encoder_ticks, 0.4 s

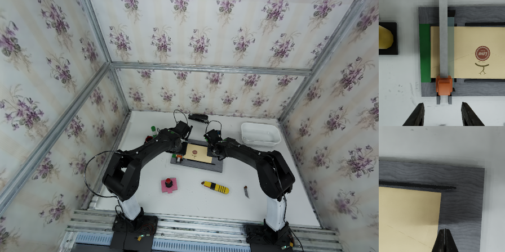R joints 37 115 81 -34 17 36, 392 -66 61, 47 -2 -88, -4 -100 0, 0. L joints -28 99 75 -47 -7 -21, 351 141 116, 35 -5 -94, -12 -99 1, 44. Camera -127 58 889, 65 4 -76, 7 -100 1
2465,3361,2970,1661,2244,2463,0,1726,3171,2897,1518,1969,1814,44

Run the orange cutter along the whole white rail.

2465,3361,2970,1661,2244,2463,0,1730,3207,2870,1578,1971,1818,44
